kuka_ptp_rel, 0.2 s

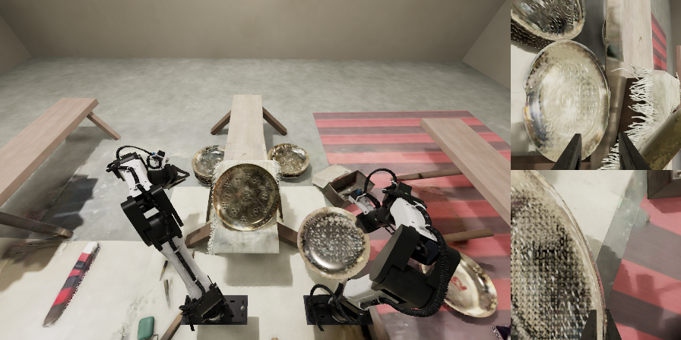R joints -34 87 60 -55 -15 -56, 261 -325 235, 26 13 -96, 39 -92 -2, 5. L joints 38 126 114 -77 56 22, 424 357 316, 52 -64 -56, 2 -65 76, 31. Camera -89 77 949, 66 -1 -75, 0 -100 1

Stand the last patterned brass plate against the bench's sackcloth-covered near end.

R: PTP_REL {A1 5.32, A2 -3.72, A3 1.62, A4 -2.61, A5 1.49, A6 -2.37}
R: GRIP(0.0)
L: GRIP(31.4)
